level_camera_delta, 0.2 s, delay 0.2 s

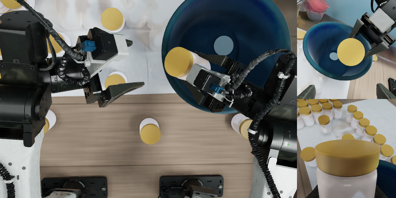R 110 588 -43, -72 56 42, 44 -10 89, 54. L -13 527 -32, 91 39 11, 25 -34 -91, 75. Camera 855, 3 98 -18, 100 -3 0

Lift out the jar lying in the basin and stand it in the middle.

R497487496503499501488 L526490500503512489499
